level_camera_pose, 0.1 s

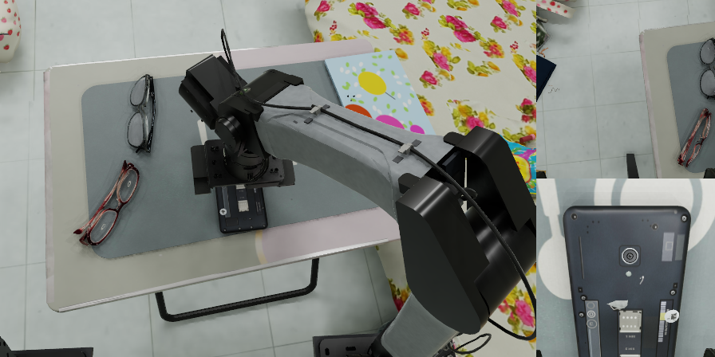R 36 668 281, -1 99 11, 99 0 15, 92. L -322 409 269, -2 88 48, 100 -3 8, 92. Camera 714, 11 92 39, 99 -12 0
R509667320499599511599500515092 L419602317498588548600497508092

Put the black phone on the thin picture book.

R508665323497599513599502513092
